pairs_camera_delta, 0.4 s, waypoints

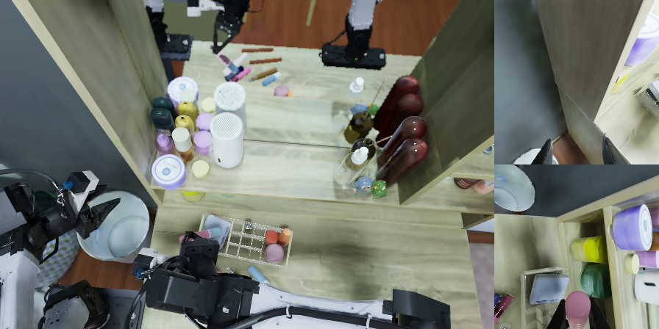R -117 154 718, -34 -39 86, 19 -92 -35, 18. L -305 69 780, 61 -38 69, 72 64 -28, 41. Camera 896, 1 -40 -92

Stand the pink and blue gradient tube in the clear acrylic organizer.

R: position x=+46 y=-29 z=-6 rotation rx=-0.4 ry=-21.1 rz=+34.2 grip=-13 | L: position x=+0 y=+0 z=+0 grip=-1
